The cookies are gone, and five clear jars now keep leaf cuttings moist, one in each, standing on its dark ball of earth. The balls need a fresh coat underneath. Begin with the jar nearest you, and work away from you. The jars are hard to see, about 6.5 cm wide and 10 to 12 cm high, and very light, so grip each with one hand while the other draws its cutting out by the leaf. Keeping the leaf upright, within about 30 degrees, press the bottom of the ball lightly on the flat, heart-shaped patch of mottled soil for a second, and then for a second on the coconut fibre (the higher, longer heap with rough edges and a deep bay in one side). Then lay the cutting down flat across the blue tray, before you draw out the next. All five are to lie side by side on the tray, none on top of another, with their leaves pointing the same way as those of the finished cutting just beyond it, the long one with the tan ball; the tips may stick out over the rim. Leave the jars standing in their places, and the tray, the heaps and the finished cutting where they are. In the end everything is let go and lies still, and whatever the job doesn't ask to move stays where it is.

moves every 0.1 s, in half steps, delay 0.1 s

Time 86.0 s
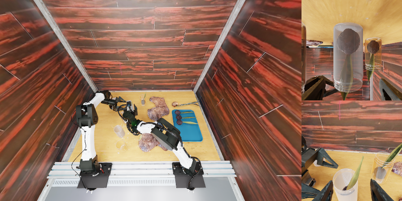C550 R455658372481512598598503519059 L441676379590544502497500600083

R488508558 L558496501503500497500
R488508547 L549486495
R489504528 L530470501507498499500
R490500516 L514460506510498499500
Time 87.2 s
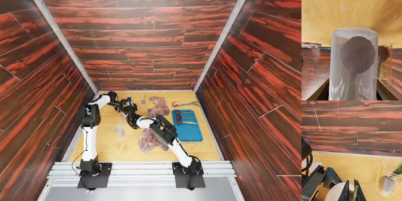C550 R453659382480511597598504520009 L450679378589545501498502600063

R503508500 L501482501
R501508499 L503484500
R500494500497496497492 L503484500
R500478500496494496492 L503484500
R497444503494490494492 L501486501
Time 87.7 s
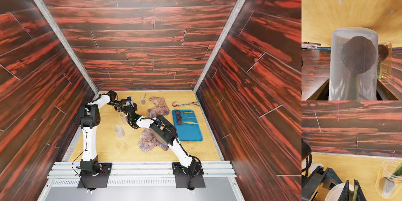C550 R452658382478512597598504521009 L450679378589545501498502600063

R497412506493486493492 L501486501
R494374506493480493492 L503486503
R493346504494478494492
R489324500497476497492 L499516501
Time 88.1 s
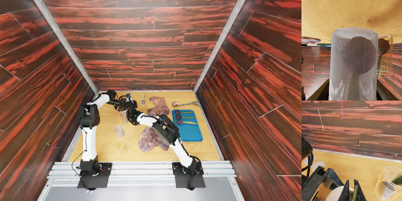C550 R452651385473520594596499528009 L451673378591541501499499600063

R486310494499474501492 L496532499497498506500
R498316482500474503492 L496536499496498507500
R511328472500476503492 L496536496493498507500
R538366445501478504492 L496532496493498507500
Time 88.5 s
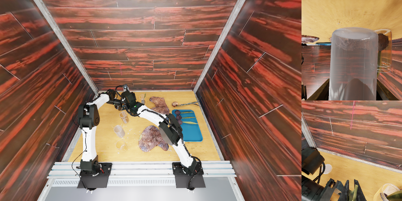C550 R449631385462526589592498540009 L451673379591541502499498600063

R554394422503478506492 L494526497494498506500
R580436393506480506492 L496524499494498506500
R591468379509482506492 L497514503
R592492372509482508492 L494508506500498500521
